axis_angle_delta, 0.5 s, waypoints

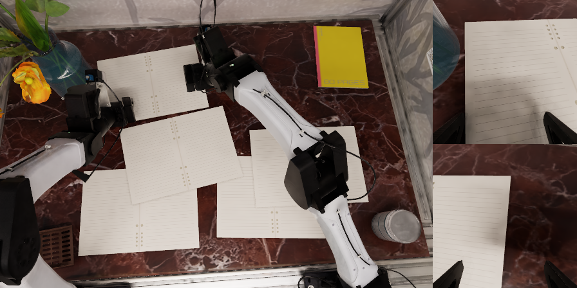R 561 1 47, 50 24 -83, 23 -96 -15, 91. L 498 255 19, 70 -8 -71, 1 -99 11, 89. Camera 154 8 758, 27 -3 -96, -6 -100 2

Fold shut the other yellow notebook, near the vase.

right position: 0.1 0.1 0.2; rotation: 0.52 -0.77 0.37 0.5
left position: -0.2 -4.3 -0.2; rotation: -0.17 0.97 -0.19 1.0; gripper: 9.0
